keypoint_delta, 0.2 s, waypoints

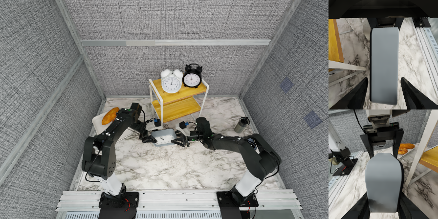R 51 742 405, -96 26 3, 7 14 99, 45. L -50 730 414, 71 70 -6, -2 -6 -100, 71. Camera 880, 0 77 64, 100 0 0

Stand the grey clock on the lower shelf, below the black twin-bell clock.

R502493500502504546496491456 L486490500501498495498502504
